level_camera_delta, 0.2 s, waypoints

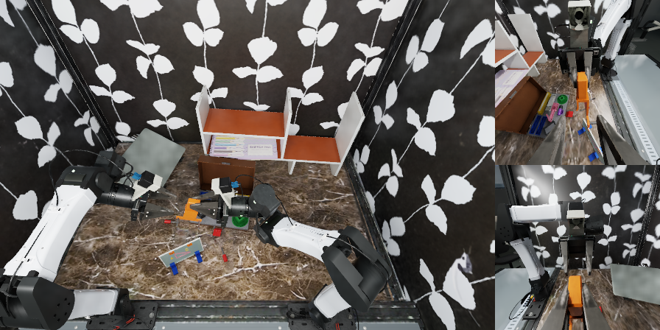R -133 575 348, -99 -17 -2, -3 2 100, 16. L -200 585 350, 93 37 2, 1 1 -100, 44. Camera 882, 1 76 65, 100 -2 0

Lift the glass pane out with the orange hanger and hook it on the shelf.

R500500500500500500484 L500500498499500499501
